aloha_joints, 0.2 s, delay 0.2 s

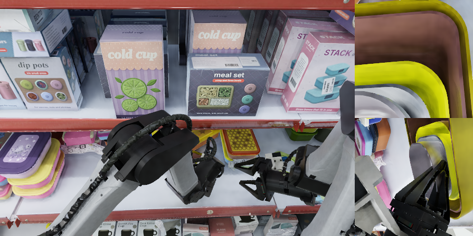R joints -25 116 30 17 -59 28, 304 -214 165, 53 70 -48, -36 -33 -88, 61. L joints -50 147 69 27 -23 -15, 371 -106 56, 68 -19 -71, -39 -91 -14, 4. Camera -84 -9 757, 73 -3 -68, -2 -100 1
[-0.874, 2.569, 1.209, 0.474, -0.406, -0.260, 0.04, -0.445, 2.029, 0.520, 0.298, -1.032, 0.497, 0.66]

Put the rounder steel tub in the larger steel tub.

[-0.875, 2.593, 1.219, 0.511, -0.416, -0.255, 0.00, -0.445, 2.029, 0.520, 0.298, -1.032, 0.497, 0.64]
